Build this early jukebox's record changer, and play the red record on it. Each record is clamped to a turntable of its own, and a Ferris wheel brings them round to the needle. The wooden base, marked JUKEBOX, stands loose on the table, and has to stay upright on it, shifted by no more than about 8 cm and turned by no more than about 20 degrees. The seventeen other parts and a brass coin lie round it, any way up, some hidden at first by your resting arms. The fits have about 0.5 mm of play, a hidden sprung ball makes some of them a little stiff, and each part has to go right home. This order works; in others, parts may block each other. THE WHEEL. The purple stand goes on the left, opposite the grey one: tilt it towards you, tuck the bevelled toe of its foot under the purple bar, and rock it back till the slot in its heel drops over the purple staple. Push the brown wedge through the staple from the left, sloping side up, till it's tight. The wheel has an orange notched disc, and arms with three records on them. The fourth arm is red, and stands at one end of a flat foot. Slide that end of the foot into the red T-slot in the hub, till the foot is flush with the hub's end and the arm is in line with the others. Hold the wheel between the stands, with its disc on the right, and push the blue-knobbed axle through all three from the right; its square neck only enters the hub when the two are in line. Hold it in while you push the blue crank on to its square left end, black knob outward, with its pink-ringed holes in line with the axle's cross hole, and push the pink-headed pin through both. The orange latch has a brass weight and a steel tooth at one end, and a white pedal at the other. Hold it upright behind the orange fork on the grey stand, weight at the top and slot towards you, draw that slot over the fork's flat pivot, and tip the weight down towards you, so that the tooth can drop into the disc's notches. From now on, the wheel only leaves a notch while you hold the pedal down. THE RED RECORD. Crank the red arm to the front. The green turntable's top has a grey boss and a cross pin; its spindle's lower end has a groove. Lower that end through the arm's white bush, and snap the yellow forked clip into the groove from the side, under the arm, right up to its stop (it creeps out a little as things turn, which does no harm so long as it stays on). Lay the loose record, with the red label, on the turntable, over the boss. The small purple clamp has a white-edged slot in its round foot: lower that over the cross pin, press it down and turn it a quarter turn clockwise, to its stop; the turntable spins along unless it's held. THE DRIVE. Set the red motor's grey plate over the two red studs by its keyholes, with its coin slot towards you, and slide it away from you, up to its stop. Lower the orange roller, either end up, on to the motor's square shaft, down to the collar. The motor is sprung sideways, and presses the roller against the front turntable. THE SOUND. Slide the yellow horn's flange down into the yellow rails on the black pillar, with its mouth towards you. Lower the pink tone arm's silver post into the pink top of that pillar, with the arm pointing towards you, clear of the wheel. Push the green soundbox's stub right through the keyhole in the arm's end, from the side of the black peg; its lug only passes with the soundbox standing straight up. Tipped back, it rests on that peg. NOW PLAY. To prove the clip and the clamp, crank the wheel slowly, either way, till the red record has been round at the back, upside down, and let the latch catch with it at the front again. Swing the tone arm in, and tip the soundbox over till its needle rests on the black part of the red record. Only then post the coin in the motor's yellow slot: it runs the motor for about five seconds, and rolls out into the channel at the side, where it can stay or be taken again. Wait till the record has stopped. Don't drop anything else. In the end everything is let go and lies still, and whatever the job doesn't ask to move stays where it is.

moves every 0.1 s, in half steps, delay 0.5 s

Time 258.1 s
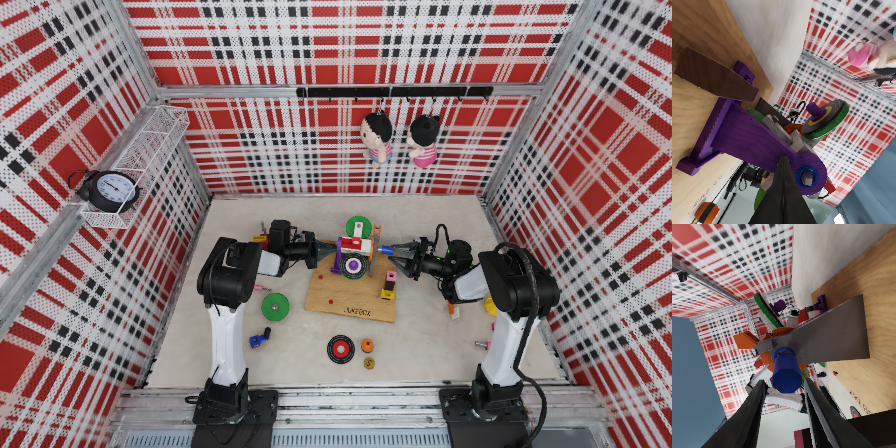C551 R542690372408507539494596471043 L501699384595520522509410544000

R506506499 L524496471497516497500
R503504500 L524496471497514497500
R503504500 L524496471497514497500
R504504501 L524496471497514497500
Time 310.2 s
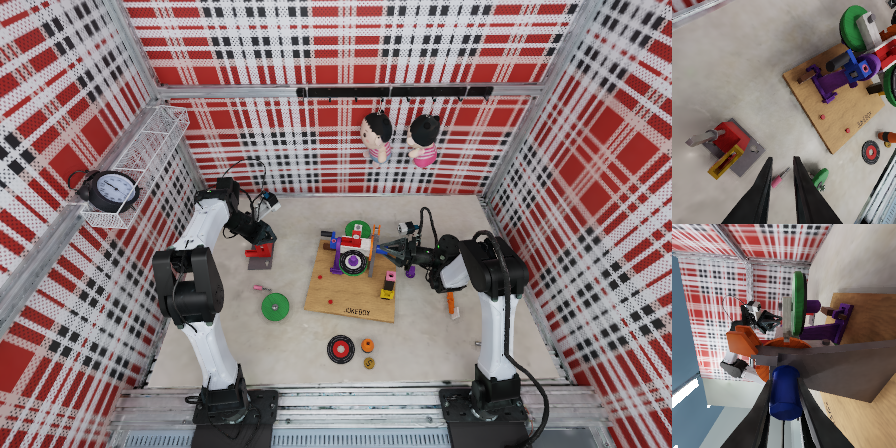C551 R535691376402497519498600507026 L451685384549584522569478431023

L460532428465554518500
L469548433464554515500
L476566444464556512500
L481576451465556510500
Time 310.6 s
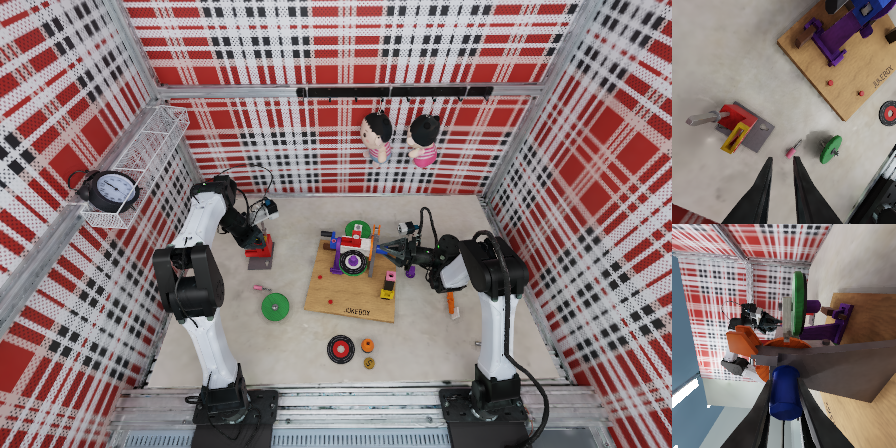C551 R535691376402497519498600507026 L443686379537592510555486418023

L483576458467552509500
L489568460468548507500
L493558461471542504500
L496542463475530502500
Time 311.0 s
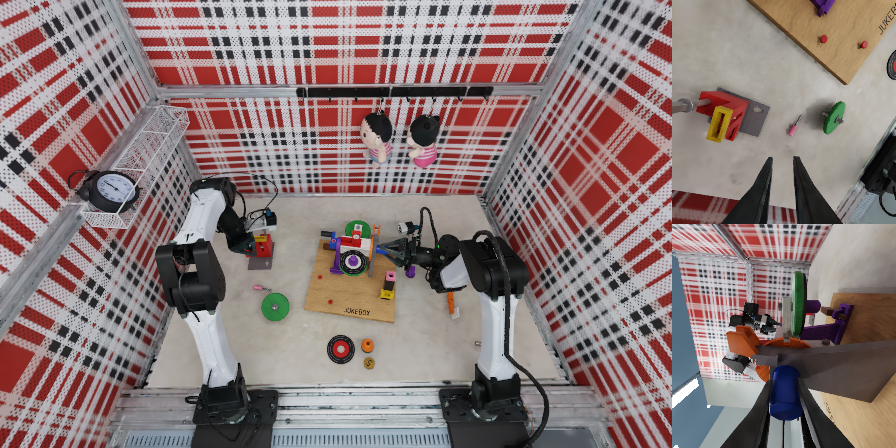C551 R535691376402497519498600507026 L438689373526596495536485408023

L495536465476524501500
L498534465476522501500
L498538465474520500500
L499540463474518500500
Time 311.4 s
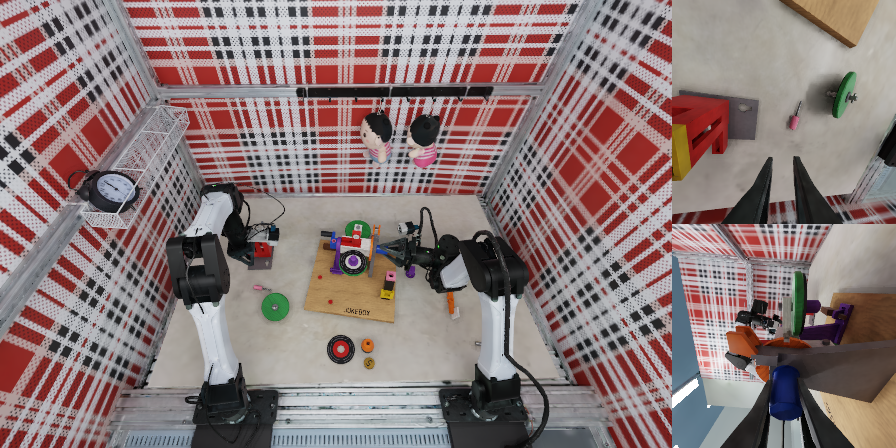C551 R535691376402497519498600507026 L435699371517597482516479403023

L499540463474518500500
L499538463474518500500
L501536464474518500500
L501532464476514498500
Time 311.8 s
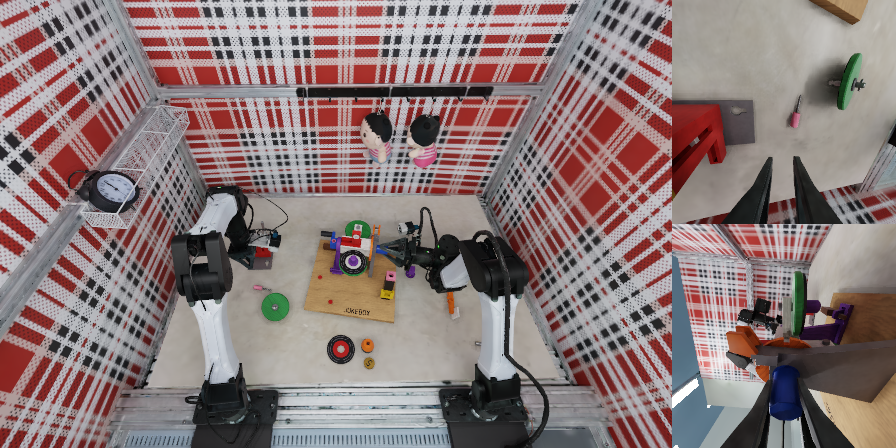C551 R535691376402497519498600507026 L434702371511597478504477403023

L502526463476508498500
L502520463477506497500
L502518463477504497500
L503518461475504495500
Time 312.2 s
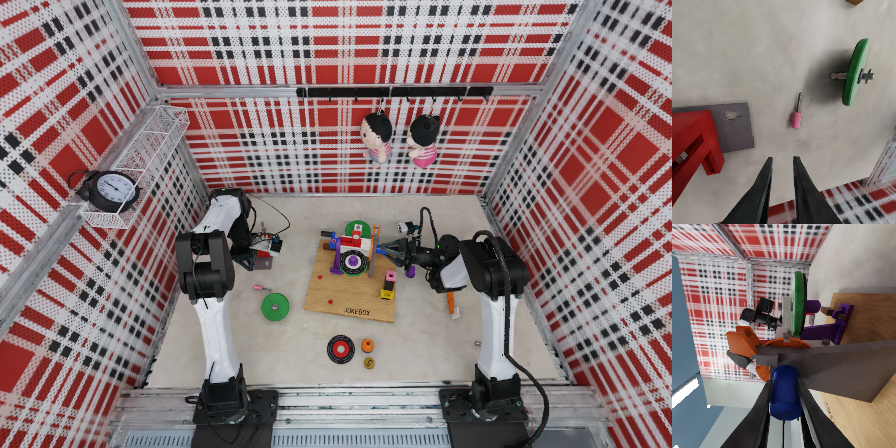C551 R535691376402497519498600507026 L433705371508597476499476403023

L503518461475504495500
L504514464477502497500
L503504468483500496500
L503496477488500498500
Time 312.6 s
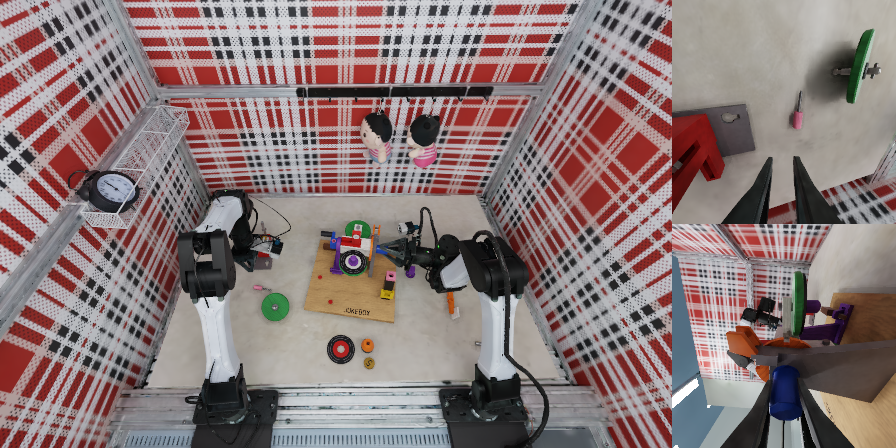C551 R535691376402497519498600507026 L433707371506597475496475403023

L501492486494500498500
L501494493
L501496498
hold
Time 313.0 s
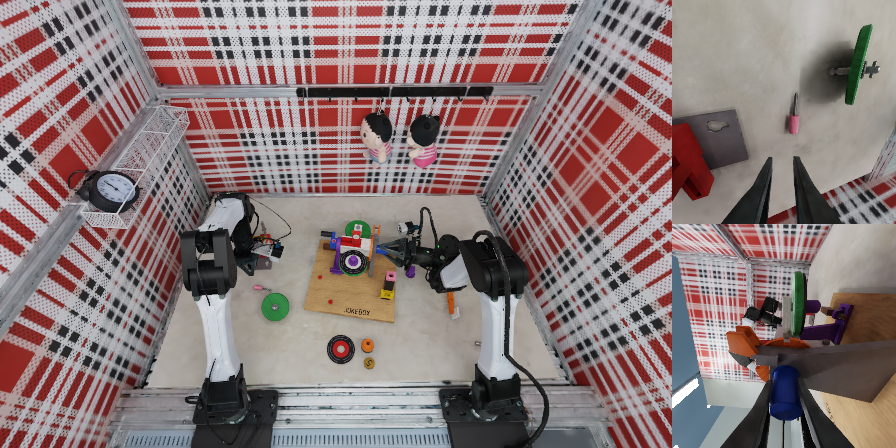C551 R535691376402497519498600507026 L433710369507595469494469405023

hold
hold
hold
L504518495
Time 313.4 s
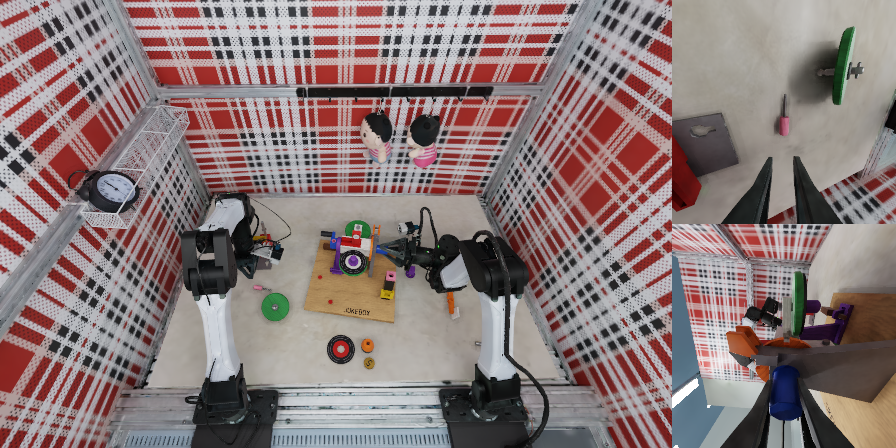C551 R535691376402497519498600507026 L433709366507593464493465407023

L503534490
L503538490504500501500
L502530504510500503500
L501522514516500503500
L502516517516500503500
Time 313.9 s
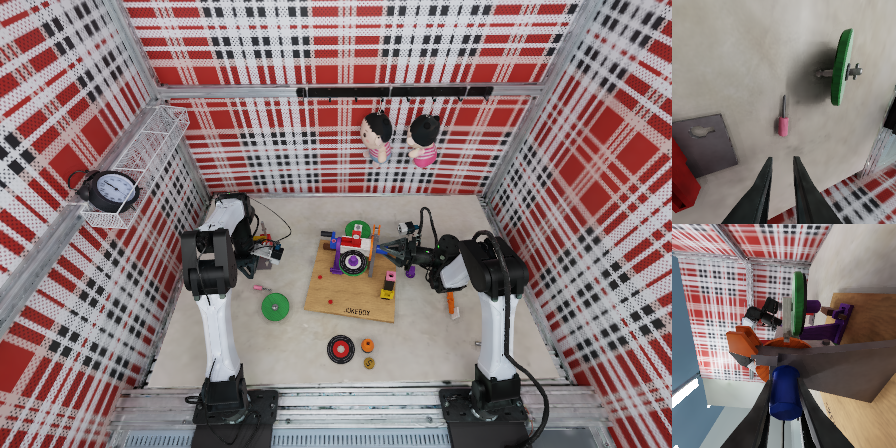C551 R535691376402497519498600507026 L434710365508593464493464407023

L502508517516500503500
L502504520516500503500
L502502517516500503500
L503504515515500504500
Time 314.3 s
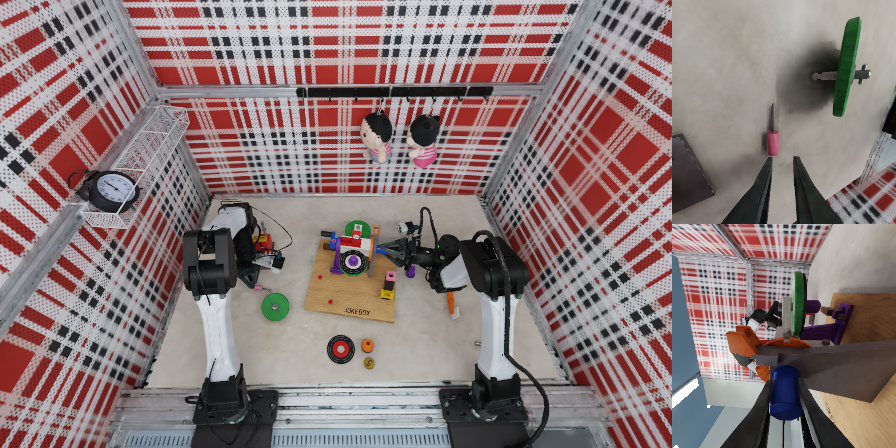C551 R535691376402497519498600507026 L434716361508591459493459409023

L503504515513500503500
L502498517513500503500
L500498518513500503500
L500498518513500503500
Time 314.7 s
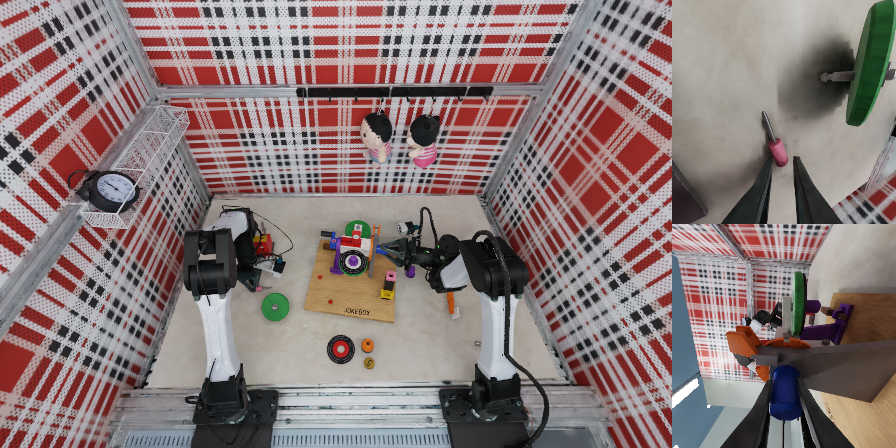C551 R535691376402497519498600507026 L434720360508591460493460408023

L500498518510500503500
L500498518510500503500
L500498518510500503500
L500498518510500503500
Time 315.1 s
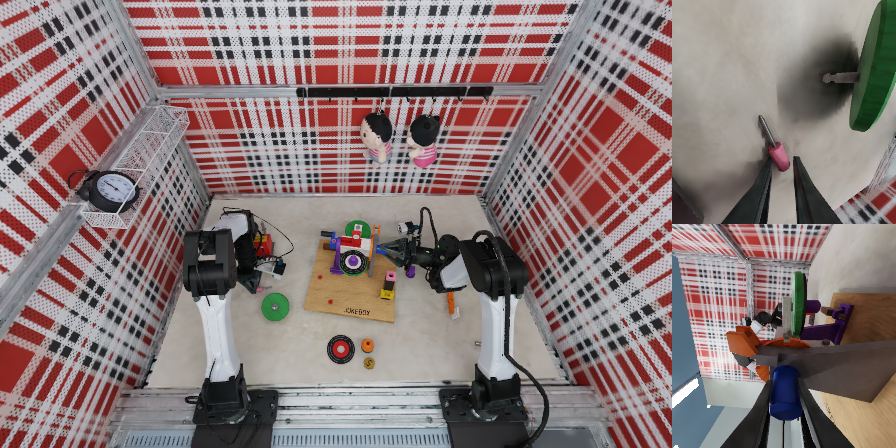C551 R535691376402497519498600507026 L434721359508592461493461408023

L500498516510500503500
L498498512506498502500
L496498505
L497498500
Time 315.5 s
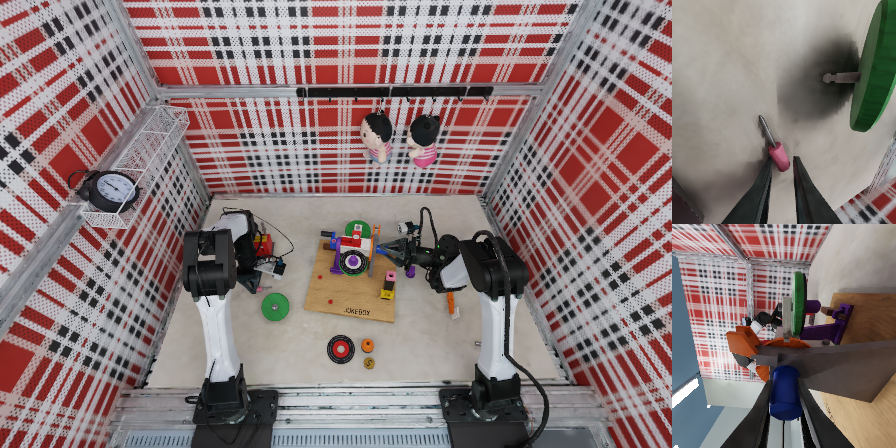C551 R535691376402497519498600507026 L435721359508592461493462408023

L496498499
L496498499
L496498499
hold
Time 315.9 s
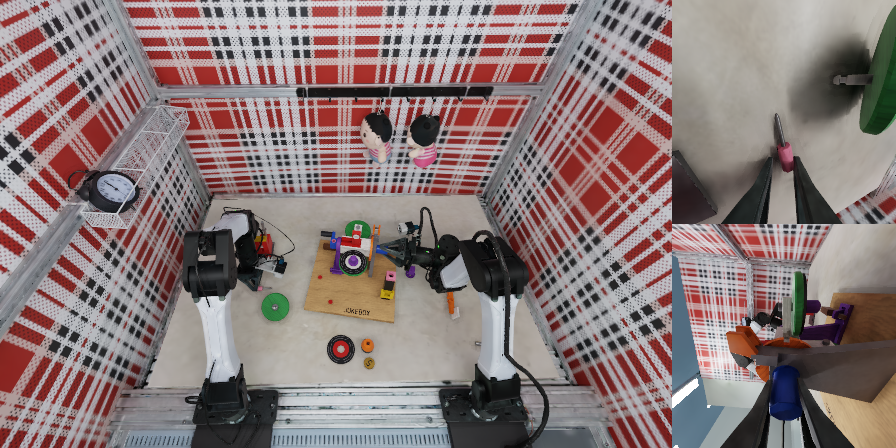C551 R535691376402497519498600507026 L435721361507594466493466406023

hold
L498498499500500500477
L500498500500500500477
L501498498500500500488
L501498498500500500488
L500498500500500500488
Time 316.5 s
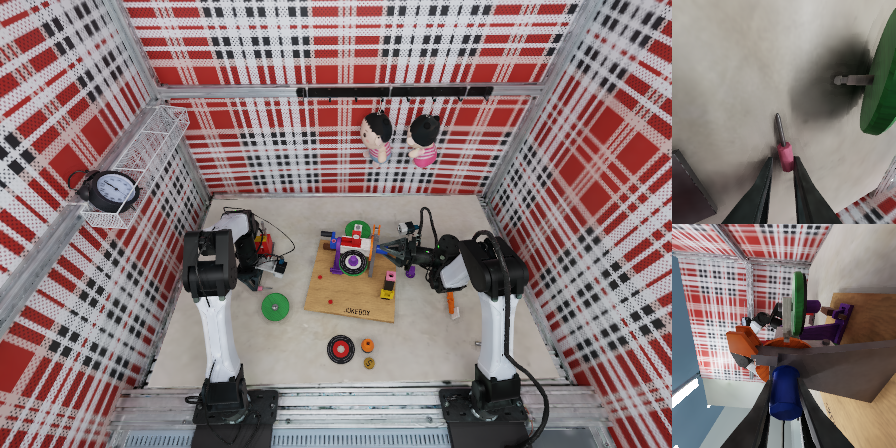C551 R535691376402497519498600507026 L435721361507594466493466406023

hold
hold
hold
hold
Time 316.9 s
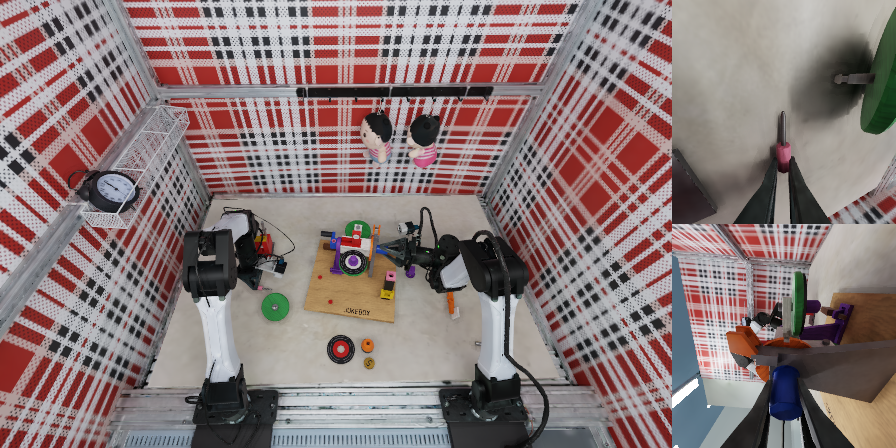C551 R535691376402497519498600507026 L435721361506594466493466406013

L501494498
L501490498
L501482498
L501476498
L503472497
L503468497
L510464498496492499490
L518460500496486499490
L536450504497474497490
L552442506495464496490
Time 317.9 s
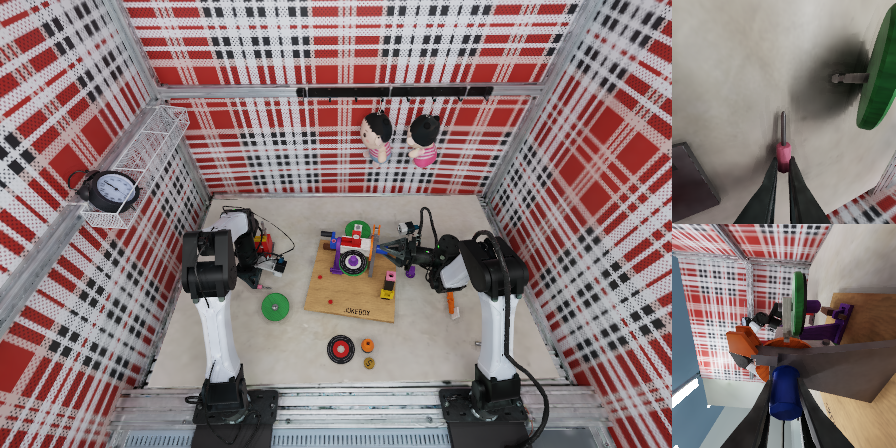C551 R535691376402497519498600507026 L435719362506594467494467406013

L568434509495452493490
L575430513495446493490
L573440509491442492490
L569448508489438491490
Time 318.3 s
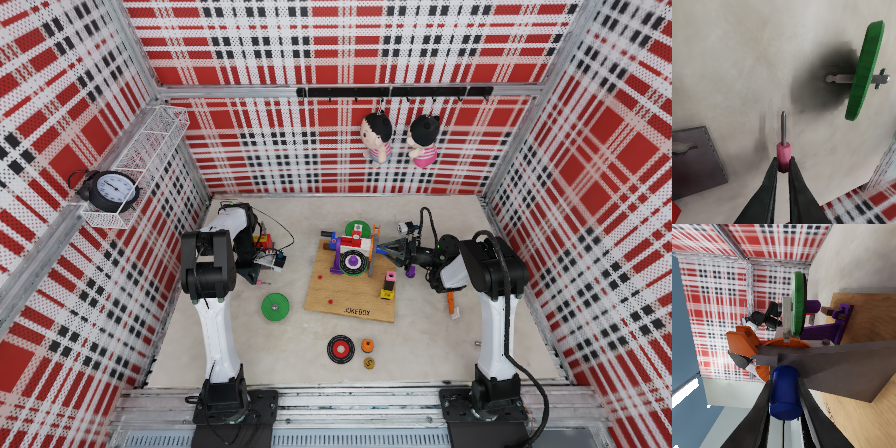C551 R535691376402497519498600507026 L435714364507595468499468405013

L561462504486438489490
L556472505485438487490
L555476509485438487490
L557478513485440487490
